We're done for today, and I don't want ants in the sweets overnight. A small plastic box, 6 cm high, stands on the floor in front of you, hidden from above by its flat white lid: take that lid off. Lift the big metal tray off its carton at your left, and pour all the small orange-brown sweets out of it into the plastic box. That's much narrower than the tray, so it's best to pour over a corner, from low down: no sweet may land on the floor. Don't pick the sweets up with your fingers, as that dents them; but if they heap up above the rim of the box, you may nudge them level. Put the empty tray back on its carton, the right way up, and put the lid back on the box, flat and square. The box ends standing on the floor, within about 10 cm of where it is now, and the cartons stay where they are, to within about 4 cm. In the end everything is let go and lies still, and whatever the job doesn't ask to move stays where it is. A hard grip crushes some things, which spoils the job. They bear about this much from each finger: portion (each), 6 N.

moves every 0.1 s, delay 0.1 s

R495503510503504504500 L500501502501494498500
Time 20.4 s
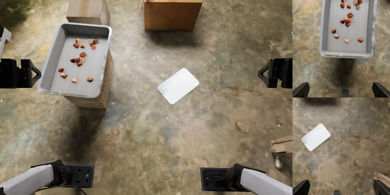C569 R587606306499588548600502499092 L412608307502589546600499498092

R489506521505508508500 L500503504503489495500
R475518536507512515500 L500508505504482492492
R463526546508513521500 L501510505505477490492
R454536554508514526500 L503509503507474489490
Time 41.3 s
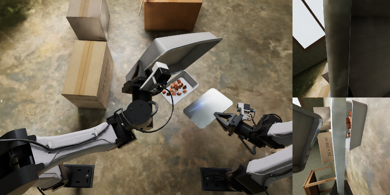C569 R572684299428530562519595475006 L492616323495497600586551506009

L471514507482494496492
L482498510487497496492
L493493509492499497492
L500493506494502498492
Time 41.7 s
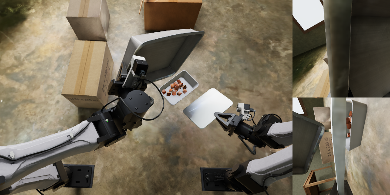C569 R572684299428530562519595475006 L480618323484510598589544510009

L504498504495503500492
L506501504495504503492
L506500504496504503492
L507498505497504502492
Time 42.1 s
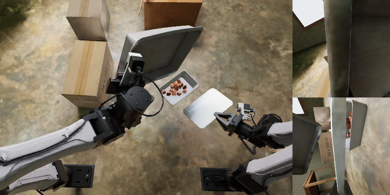C569 R572684299428530562519595475006 L479618323483513598590542510009

L506498505497504501492
L503499503498502501492
L501502502
L500503501
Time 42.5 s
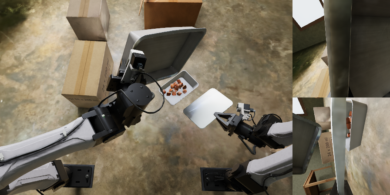C569 R572684299428530562519595475006 L481617325486515598591542506009

hold
hold
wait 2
L496509500496498499492
L491518501491496497492
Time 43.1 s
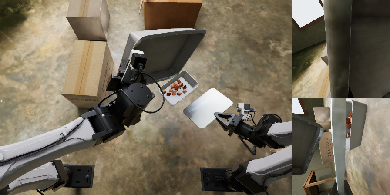C569 R572684299428530562519595475006 L481617325486516598590543506009

L485523504485493493492
L480527506481490489492
L477531507479488485492
L476538506478487484492
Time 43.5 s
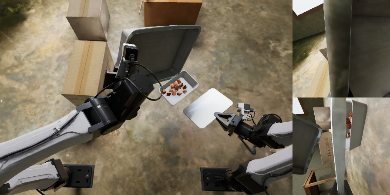C569 R572684299428530562519595475006 L476618327482528594594533508009

L474544503479486483492
L473545500480486482492
L468543494485484480492
L464539490490482479492
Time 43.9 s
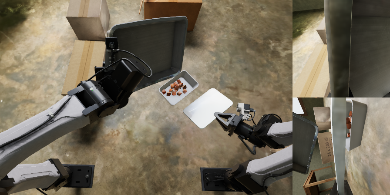C569 R572684299428530562519595475006 L468626330477548585597515518009

L461537484493481479492
L457538478494480479492
L456536475494480480492
L458533476495480479492
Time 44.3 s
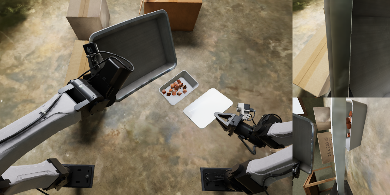C569 R572684299428530562519595475006 L457636327474559576593495536009

L462532477495480479492
L464533476495480479492
L467533476494481480492
L469533476494481480492
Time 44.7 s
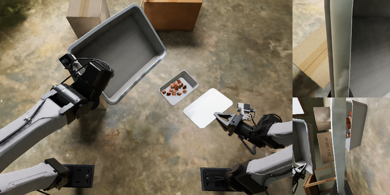C569 R572684299428530562519595475006 L445643323473567569580476555009

L472529477493481480492
L474527478493481480492
L477524479493482480492
L479524479493482480492
